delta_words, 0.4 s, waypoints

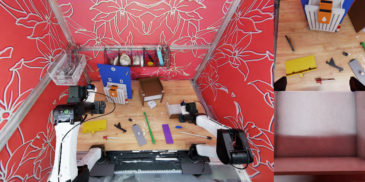R 352 823 430, -4 89 46, 100 0 8, 12. L -240 532 358, 5 78 63, 100 0 -7, 93. Camera 862, -1 75 66, 100 1 0

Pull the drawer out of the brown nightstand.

R away 1 tipaway 1 open 14 L near 1 tipaway 0
